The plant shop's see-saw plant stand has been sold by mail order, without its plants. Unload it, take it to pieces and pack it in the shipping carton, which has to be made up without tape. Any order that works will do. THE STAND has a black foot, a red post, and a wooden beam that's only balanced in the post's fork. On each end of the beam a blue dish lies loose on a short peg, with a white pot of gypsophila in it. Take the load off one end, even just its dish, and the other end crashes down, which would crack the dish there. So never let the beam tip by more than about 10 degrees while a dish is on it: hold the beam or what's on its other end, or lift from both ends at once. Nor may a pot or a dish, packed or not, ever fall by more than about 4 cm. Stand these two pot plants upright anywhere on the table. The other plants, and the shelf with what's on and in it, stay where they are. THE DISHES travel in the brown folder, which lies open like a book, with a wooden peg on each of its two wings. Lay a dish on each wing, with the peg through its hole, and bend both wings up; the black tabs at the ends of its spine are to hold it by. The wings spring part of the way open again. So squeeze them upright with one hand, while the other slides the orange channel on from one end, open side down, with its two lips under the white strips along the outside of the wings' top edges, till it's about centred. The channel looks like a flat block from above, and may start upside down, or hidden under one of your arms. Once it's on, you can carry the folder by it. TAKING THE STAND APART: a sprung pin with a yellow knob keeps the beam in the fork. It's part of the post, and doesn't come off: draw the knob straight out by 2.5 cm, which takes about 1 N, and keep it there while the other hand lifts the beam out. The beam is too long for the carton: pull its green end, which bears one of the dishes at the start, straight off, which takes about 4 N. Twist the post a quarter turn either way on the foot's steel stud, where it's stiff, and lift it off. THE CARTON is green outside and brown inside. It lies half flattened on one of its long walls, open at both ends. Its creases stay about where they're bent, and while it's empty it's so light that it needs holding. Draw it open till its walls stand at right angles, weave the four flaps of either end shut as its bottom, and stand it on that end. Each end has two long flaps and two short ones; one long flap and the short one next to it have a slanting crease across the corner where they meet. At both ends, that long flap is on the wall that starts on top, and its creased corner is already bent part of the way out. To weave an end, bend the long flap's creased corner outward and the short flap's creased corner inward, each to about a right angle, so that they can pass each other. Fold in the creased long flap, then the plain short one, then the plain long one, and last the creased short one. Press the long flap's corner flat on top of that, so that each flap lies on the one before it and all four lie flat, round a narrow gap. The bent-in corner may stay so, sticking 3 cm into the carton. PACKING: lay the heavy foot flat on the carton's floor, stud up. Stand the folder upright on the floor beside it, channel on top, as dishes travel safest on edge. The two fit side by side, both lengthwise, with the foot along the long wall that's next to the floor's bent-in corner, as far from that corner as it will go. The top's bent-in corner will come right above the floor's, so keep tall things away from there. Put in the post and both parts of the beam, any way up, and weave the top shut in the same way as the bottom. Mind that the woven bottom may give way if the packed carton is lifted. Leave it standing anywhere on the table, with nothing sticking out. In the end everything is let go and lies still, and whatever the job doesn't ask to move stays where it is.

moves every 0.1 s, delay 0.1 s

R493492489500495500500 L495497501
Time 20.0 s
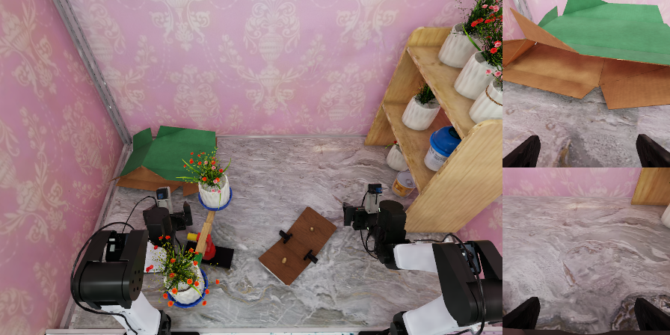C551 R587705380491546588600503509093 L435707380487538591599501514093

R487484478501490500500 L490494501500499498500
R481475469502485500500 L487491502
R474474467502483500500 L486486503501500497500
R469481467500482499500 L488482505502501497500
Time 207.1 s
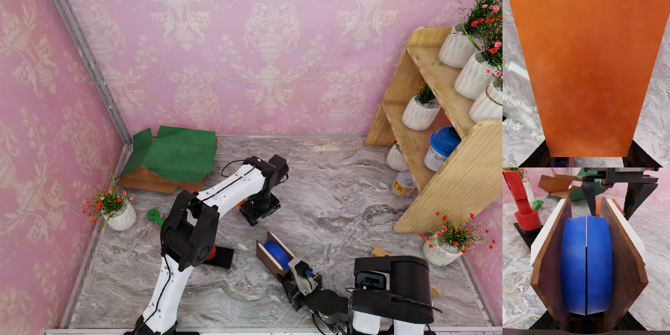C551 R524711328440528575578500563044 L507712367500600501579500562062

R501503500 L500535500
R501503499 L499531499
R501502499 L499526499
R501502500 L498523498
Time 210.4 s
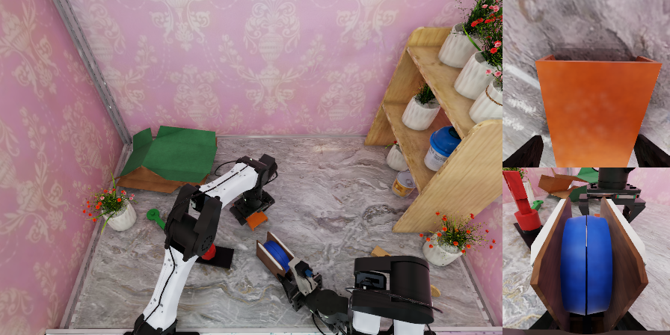C551 R524711328440528575578500563044 L501721376499600499578501562087

R501502499 L492500509
R501503500 L494499507
R501502500 L496499504
R501502500 L498498503
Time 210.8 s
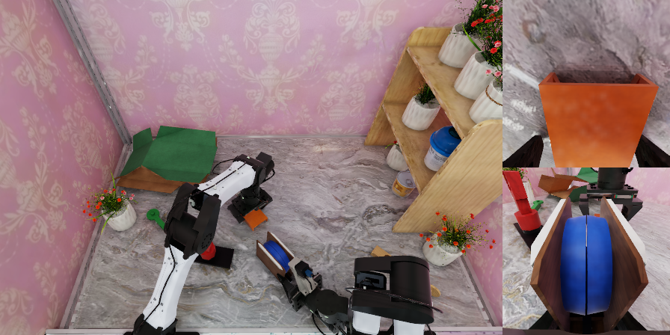C551 R524711328440528575578500563044 L499721378499600499578501562087

R501502499 L498498502
R501503499 L498498502
R501503499 L498498502
R501502500 L498498502
R501503500 L498498502
R501503500 L498498502
R501503500 L498499502
R501503500 L498499502
R501502500 L498499501
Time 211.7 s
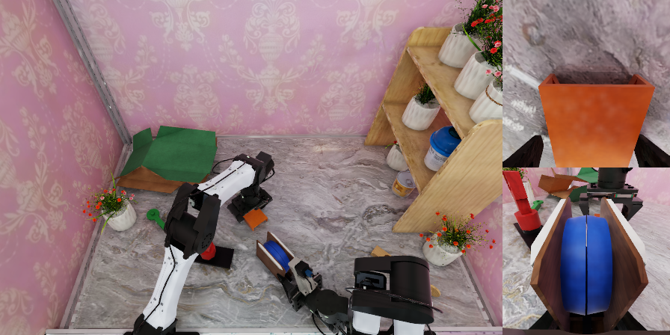C551 R524711328440528575578500563044 L499721378499600499579501562087

R501502500
R501503500
R501502499
R501502499
R501502499
R501502500
R501503500
R501503500
R501502499
R501502499
R501502500
R501503500
R501502500
R501502500
R501503500 L500501500500500500464
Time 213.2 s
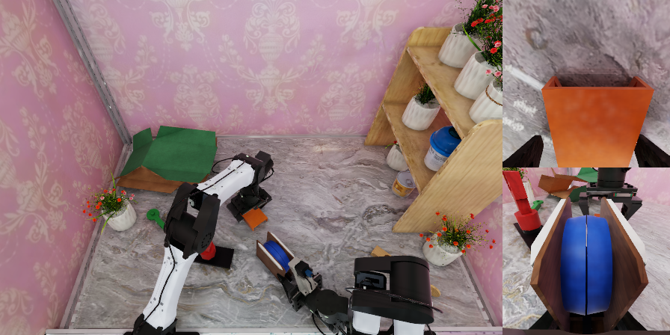C551 R524711328440528575578500563044 L499721378499600499579502561087

R501503499 L500501500500500500464
R501502499 L500501500500500500481
R501502500 L500501500500500500491
R501502500 L500501500500500500491
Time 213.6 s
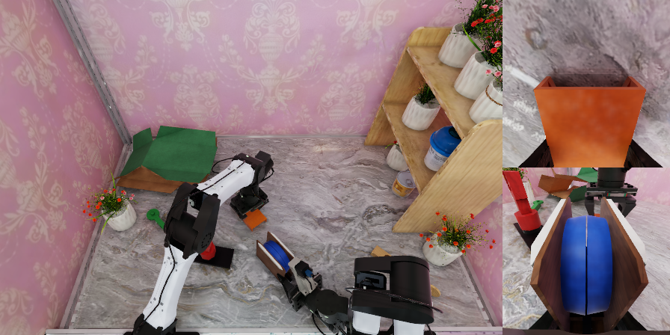C551 R524711328440528575578500563044 L499721378499600499579502561062

R501502500 L500501500500500500491
R501503499
R501502499
R501502499
R501502500
R501503500
R501502500
R501502499
R501502500
R501502500
R501502500
R501502499
R501502499
R501502500
R501502500
R501503500
R501503499
R501502499
R501502500
R501502500
R501502500
R501503499
R501502499
R501502499
R501502500
R501503500
R501502500 L495486496
R501502500 L490471491
R501502500 L485456486
R501503499 L481442482
R501502499 L481430482
R501502500 L483427481
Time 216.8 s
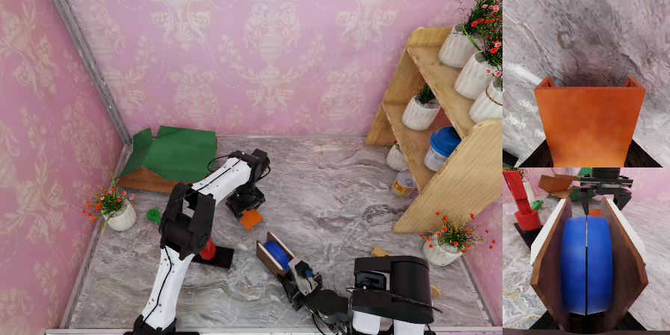C551 R524711328440528575578500563044 L494713376498600497578503562062

R501502500 L487435479
R501503500 L490442478
R501502499 L499456475
R501502499 L506466474
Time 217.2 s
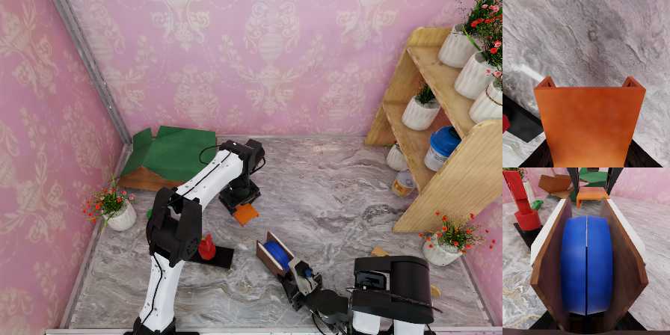C551 R524711328440528575578500563044 L491702372498600497578503562062

R501502499 L507473480
R501502500 L508479479
R501503500 L507481480
R501502500 L505481484
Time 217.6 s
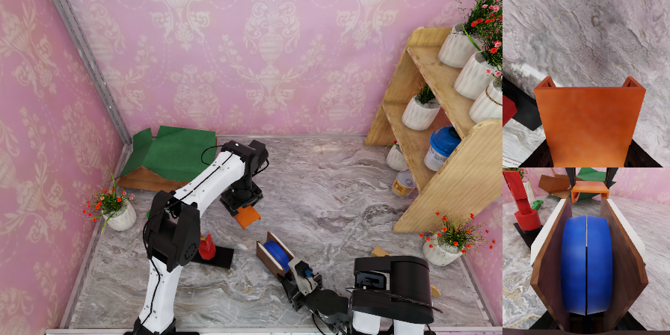C551 R524711328440528575578500563044 L493699368498600497579504561062

R501502500 L506479486503499498490
R501502500 L507478487503499497490
R501502500 L507479486503499497490
R501502499 L508479487504499497490
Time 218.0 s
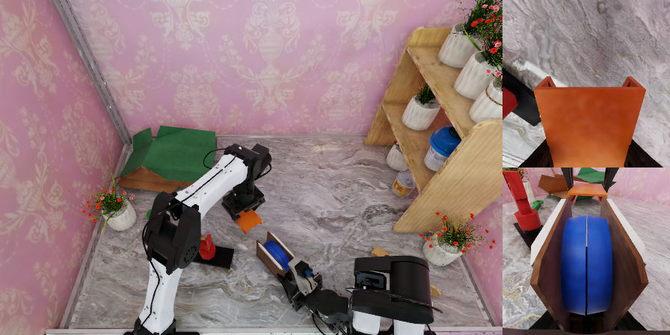C551 R524711328440528575578500563044 L494700365497600496579505561062

R501502499 L508479487504499497490
R501503499 L509479487504499497490
R501502500 L507479489504499497490
R501502500 L505480492503499497490
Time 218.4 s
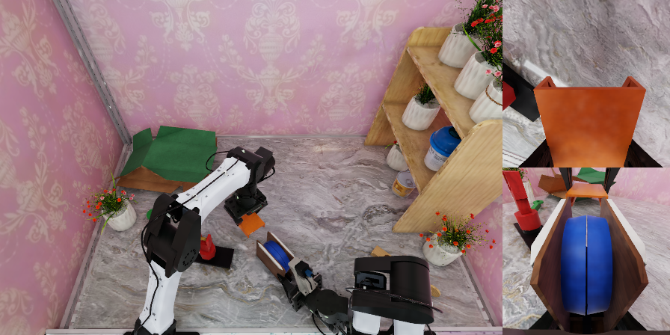C551 R524711328440528575578500563044 L497699362497600496579505561062

R501502500 L503480494503499498490
R501502500 L502480495503499497490
R501502500 L502480495503499497490
R501503499 L502480495503499497490
R501503499 L502480495503499497490
R501502499 L502480495503499497490
R501502500 L502480495503499497490
R501502500 L502480494503499497490
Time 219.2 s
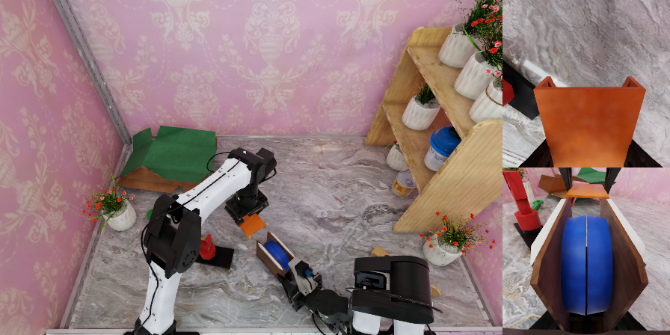C551 R524711328440528575578500563044 L497699362497600496579505561062

R501502500 L502482495503500498490
R501502499 L501487495
R501502499 L501494495
R501502500 L500496496
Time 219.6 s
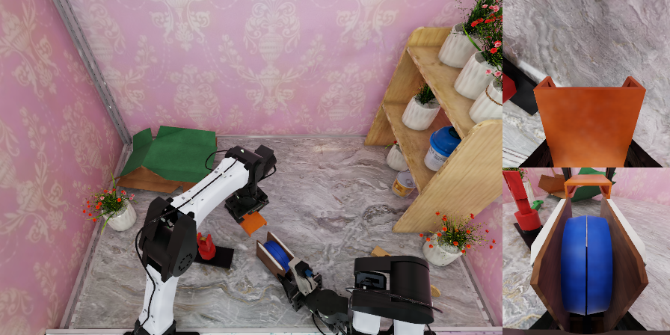C551 R524711328440528575578500563044 L497695361499600500579501562062

R501502500 L500496496
R501503500 L500496496
R501502499 L500496496
R501502500 L500495496
R501502500 L500496496
R501502500 L500496497
R501502499 L500496497
R501502499 L500496497
R501502500 L500496497
R501502500 L500496497
R501502500 L500496498
R501502499 L500496498
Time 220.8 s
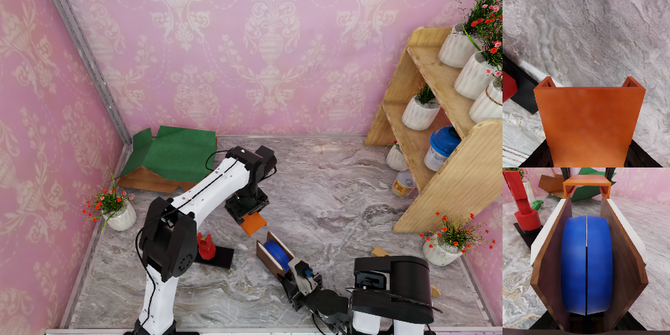C551 R524711328440528575578500563044 L497695361499600499579502562062

R501502499 L500496499
R501502500 L500496500
R501502500 L500496500
R501502500 L500496500
R501502499 L501496500
R501502499 L500496500
R501502499 L500496500
R501502500 L500496500
R501502500 L500497500
R501503500 L500497500
R501502500 L500497500
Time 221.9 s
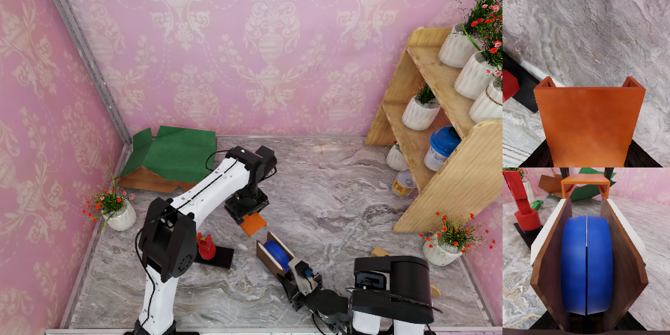C551 R524711328440528575578500563044 L497695360499600499579502562062

R501502500 L500498500
R501502500
R501502499 L502498498
R501502499 L504499496
R501502499 L504499495
R501502500 L504500494
R501502500 L504501494
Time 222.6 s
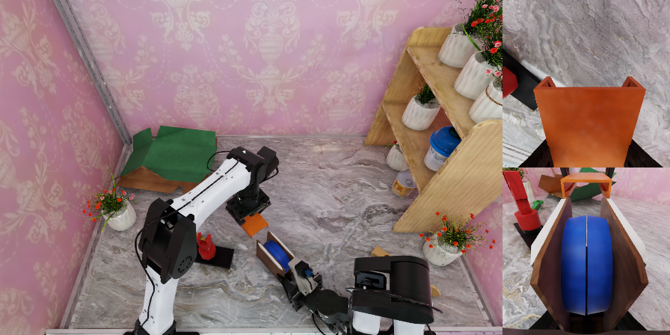C551 R524711328440528575578500563044 L498694359499600499579501561062

R501503500 L503502495
R501502500 L504503495
R501502500 L504503495
R501502499 L504503496
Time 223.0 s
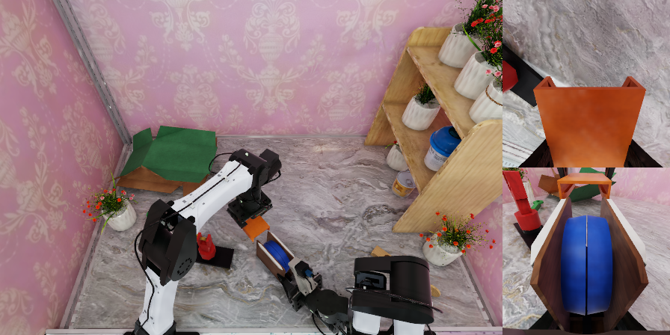C551 R524711328440528575578500563044 L499695357498600498579502561062

R501502499 L505504497
R501502499 L505505497
R501502500 L505505498
R501502500 L505505497
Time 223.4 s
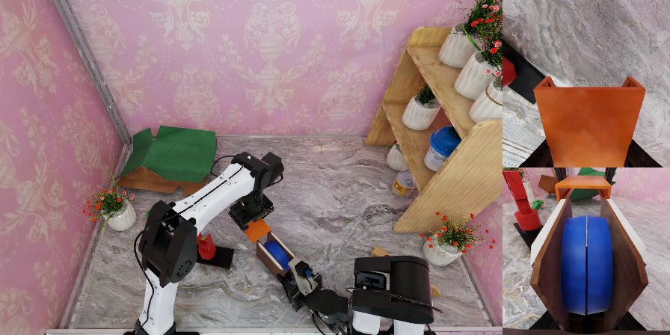C551 R524711328440528575578500563044 L501696355498600498579502561062

R501502500 L505505496
R501502500 L505504496
R501502499 L505503495
R501502499 L505502494
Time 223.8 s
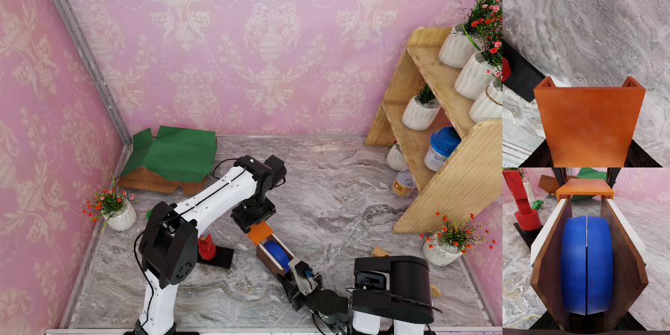C551 R524711328440528575578500563044 L502696354499600499579502561062

R501502499 L504502494
R501502500 L504502494
R501502500 L504502493
R501502500 L504502494
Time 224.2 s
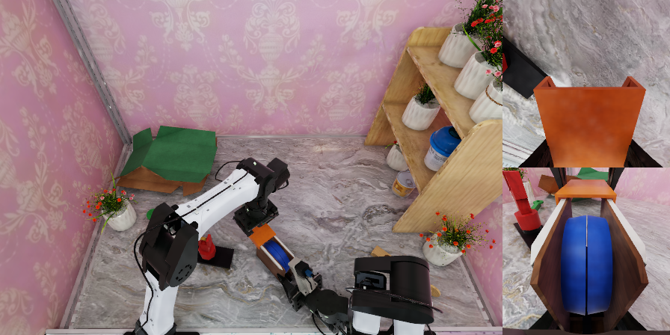C551 R524711328440528575578500563044 L504696352499600499579501561062

R501502500 L504502493
R501502500 L504501493
R501502500 L504501494
R501502500 L504501493
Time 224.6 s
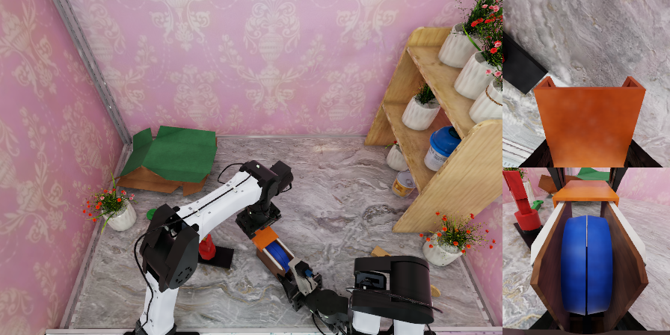C551 R524711328440528575578500563044 L506696350499600499579501561062

R501502500 L504502493
R501502499 L503502493
R501502499 L504501493
R501502500 L504501493
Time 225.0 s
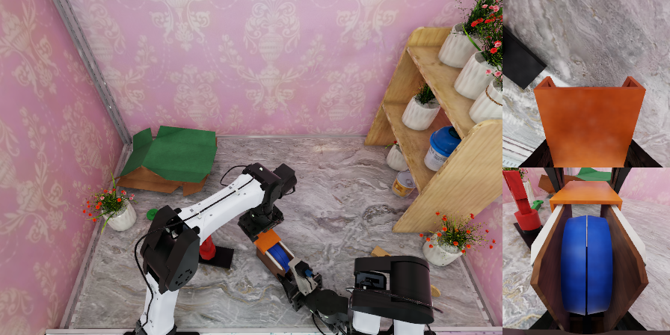C551 R524711328440528575578500563044 L507696348499600500579501561062

R501502500 L504502493
R501502500 L504502493
R501502499 L503501493
R501502499 L503501493
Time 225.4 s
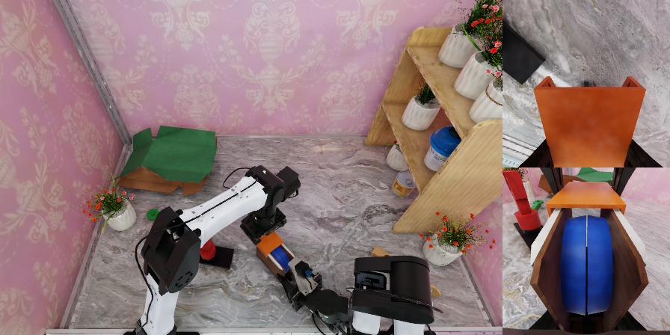C551 R524711328440528575578500563044 L509696346499600500579501561062

R501502500 L503501493
R501502500 L504501492
R501502500 L504501493
R501502499 L504501492
